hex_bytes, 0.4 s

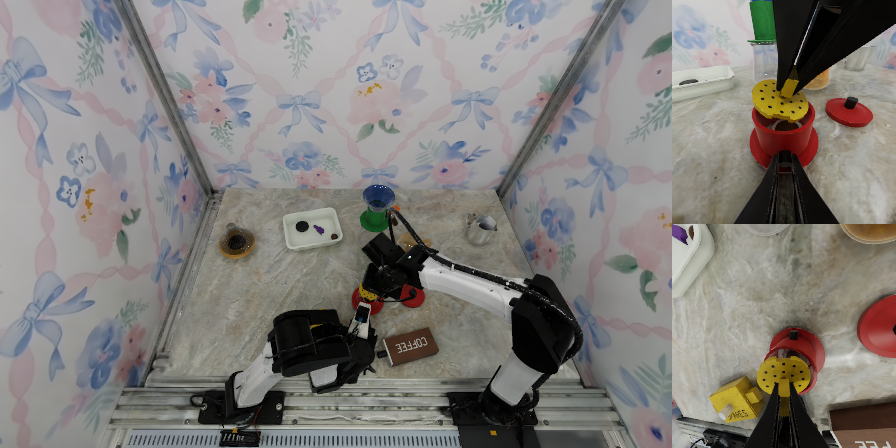R 108 785 400, -25 94 25, 91 31 -27, 9. L 87 850 353, 30 22 93, 95 0 -31, 13. Camera 879, 1 78 63, 100 -1 0

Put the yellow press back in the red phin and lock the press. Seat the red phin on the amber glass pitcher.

7EA82C7E38007FE7F9FFF800800800800800800FFF
